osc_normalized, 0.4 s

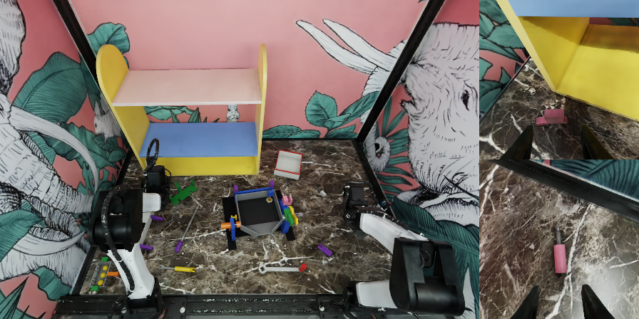R 264 -407 50, 27 -52 -81, -90 -43 -3, 40. L 460 402 61, 72 48 -51, 43 -88 -22, 46. Camera -112 36 878, 64 0 -77, -1 -100 0

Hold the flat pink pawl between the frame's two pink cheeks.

[0.000, 0.000, 0.000, 0.000, 0.000, 0.000, 0.11, 0.052, 0.032, -0.072, 0.001, 0.012, 0.000, 0.02]
